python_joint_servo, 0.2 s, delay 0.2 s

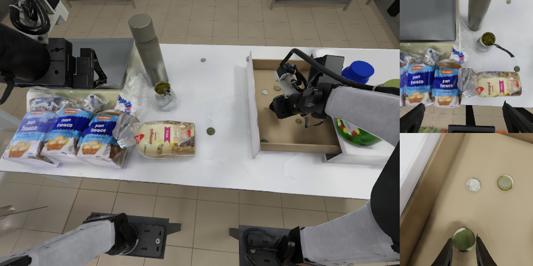R joints -7 102 59 -17 -16 -25, 419 -211 59, 52 22 -82, 38 -92 0, 26. L joints 13 78 99 -84 6 11, 277 257 313, 47 0 -88, 2 -100 1, 92. Camera 52 -1 566, 44 6 -90, 8 -100 -3
right.servo_j([-0.121, 1.780, 1.038, -0.297, -0.275, -0.428])
right.gripper.move(0.026)
left.servo_j([0.227, 1.359, 1.733, -1.473, 0.112, 0.187])
left.gripper.move(0.092)

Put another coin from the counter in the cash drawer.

right.servo_j([-0.130, 1.798, 0.985, -0.262, -0.299, -0.448])
right.gripper.move(0.022)
